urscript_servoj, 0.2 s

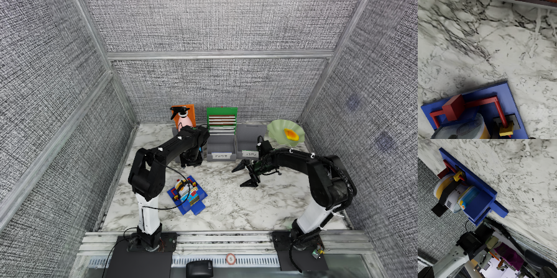R joints 17 98 55 -37 -60 54, 249 -75 108, -17 85 -50, -58 -50 -65, 78. L joints -29 110 90 -74 -11 -45, 318 165 110, 4 20 -98, 26 -95 -19, 50. Camera -156 56 856, 66 1 -75, -1 -100 -2
servoj([0.2959, 1.7068, 0.9594, -0.6444, -1.0490, 0.9445]) # right
rq_move(42) # right
servoj([-0.5106, 1.9172, 1.5732, -1.2869, -0.1836, -0.7819]) # left
rq_move(118) # left

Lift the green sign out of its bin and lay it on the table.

servoj([-0.6026, 1.9525, 1.6483, -1.3106, -0.3935, -0.7352]) # left
rq_move(119) # left
